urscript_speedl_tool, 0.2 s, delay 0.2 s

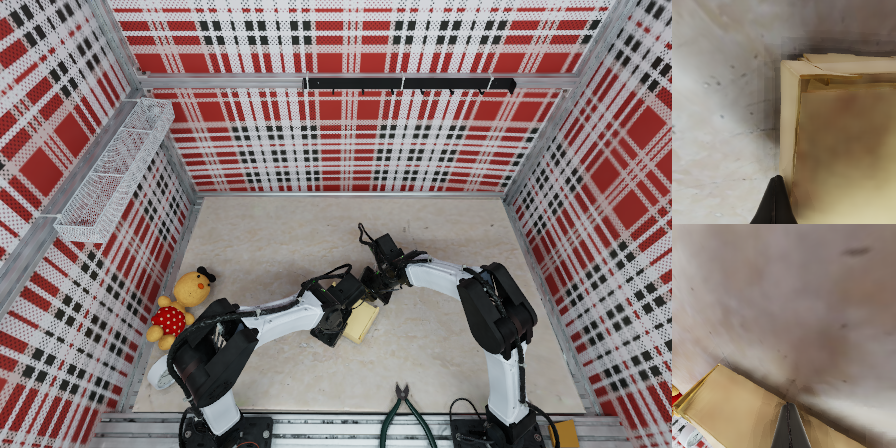R 68 887 438, -53 85 5, 75 49 -44, 0. L -3 870 332, 11 98 17, 52 -20 83, 0. Camera 911, 0 78 62, 100 0 0

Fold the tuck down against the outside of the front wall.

speedl(in_tool([0.000, 0.000, 0.000, 0.00, 0.00, 0.00]), a=5) # right
rq_move(255) # right
speedl(in_tool([0.000, 0.000, 0.000, 0.00, 0.00, 0.00]), a=5) # left
rq_move(255) # left
